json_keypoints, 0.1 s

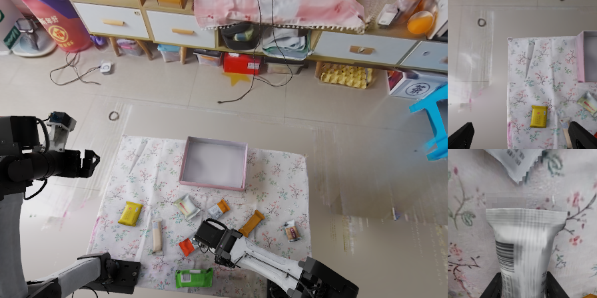R 105 -71 13, 0 0 -100, 99 -15 0, 43. L 279 351 311, 48 0 -87, -2 -100 -1, 95. Camera 70 -48 920, 41 3 -91, 10 -99 2
{"right": {"points": [105.0, -71.4, 132.8, 74.5, -66.6, 12.7, 136.3, -76.0, 12.9]}, "left": {"points": [221.0, 350.5, 416.4, 278.1, 293.5, 310.7, 280.1, 408.0, 312.1]}}

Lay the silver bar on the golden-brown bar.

{"right": {"points": [105.7, -72.2, 140.7, 76.3, -66.0, 20.6, 135.8, -76.6, 20.7]}, "left": {"points": [220.9, 350.5, 416.4, 278.1, 293.5, 310.7, 280.1, 408.0, 312.1]}}
